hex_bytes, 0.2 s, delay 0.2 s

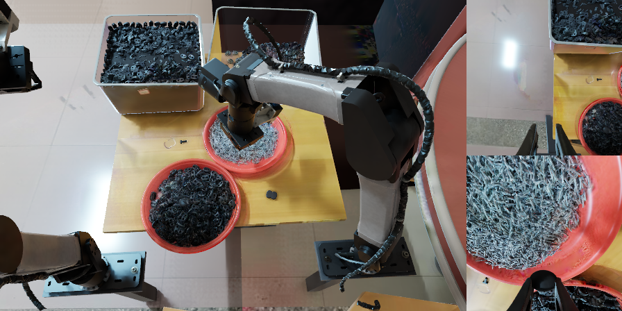R 13 632 402, -4 100 7, 56 8 -83, 23. L -363 400 379, -2 88 48, 100 -2 8, 20. Camera 714, 0 87 50, 100 0 0

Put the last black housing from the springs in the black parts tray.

55B7CE8657DC7E9660FFF800800800800800800C7C
